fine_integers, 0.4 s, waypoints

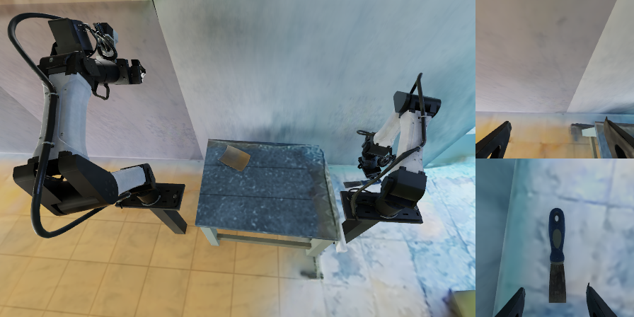R 313 -544 123, 6 -41 -91, -99 -15 1, 60. L 275 424 707, 83 0 -55, 1 -100 1, 92. Camera -289 24 1077, 57 9 -82, 8 -100 -5
31342,-54388,12301,21475,-18343,4569,6000,27542,42438,70689,27651,165,14894,9180

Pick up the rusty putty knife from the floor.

31414,-55945,5307,21503,-18299,4369,5892,27542,42437,70705,27647,159,14904,9180
